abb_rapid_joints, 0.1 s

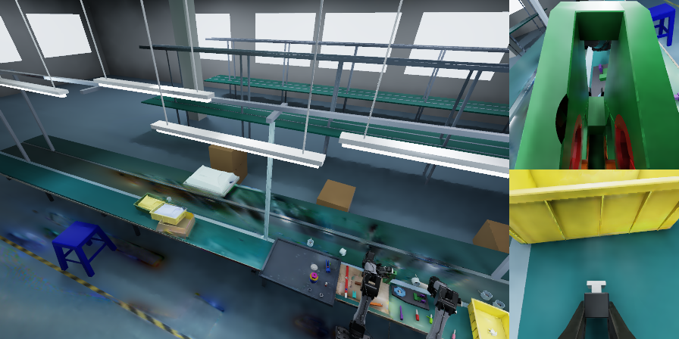R joints -17 137 98 -53 55 94, 379 -453 30, -25 -77 -58, -94 33 -2, 21. L joints -9 115 85 -27 63 74, 424 -20 166, 9 -91 -40, -95 4 -31, 27. Camera -861 589 1754, 80 25 -54, 30 -95 0
T_ROB_R: MoveAbsJ [-16.8,136.7,98.5,-52.7,55.4,93.8], vmax, fine, tool0;
T_ROB_R: g_MoveTo 21.2;
T_ROB_L: MoveAbsJ [-9.5,115.2,85.3,-27.5,63.4,74.4], vmax, fine, tool0;
T_ROB_L: g_MoveTo 26.6;

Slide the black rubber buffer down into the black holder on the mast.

T_ROB_R: MoveAbsJ [-15.5,131.5,100.9,-59.1,50.1,88.3], vmax, fine, tool0;
T_ROB_R: g_MoveTo 0.0;
T_ROB_L: g_MoveTo 0.0;
